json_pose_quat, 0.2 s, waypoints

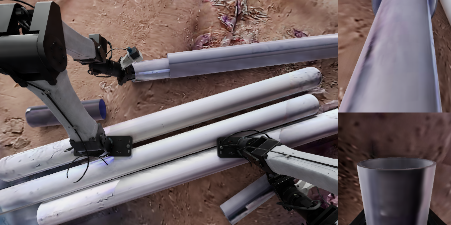R -127 -383 36, 25 -5 -97, -84 -52 -19, 69. L 294 149 24, 4 -75 -66, -91 -29 28, 0. Camera 18 32 687, 18 -2 -98, 1 -100 2
{"right": {"position": [-0.127, -0.383, 0.036], "rotation": [0.039, -0.862, 0.490, -0.123], "gripper": 0.069}, "left": {"position": [0.294, 0.149, 0.024], "rotation": [0.338, 0.768, -0.488, 0.240], "gripper": 0.000}}

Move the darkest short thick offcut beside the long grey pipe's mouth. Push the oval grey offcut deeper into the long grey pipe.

{"right": {"position": [-0.130, -0.384, 0.054], "rotation": [0.038, -0.862, 0.491, -0.118], "gripper": 0.028}, "left": {"position": [0.321, 0.085, 0.040], "rotation": [0.342, 0.751, -0.484, 0.293]}}
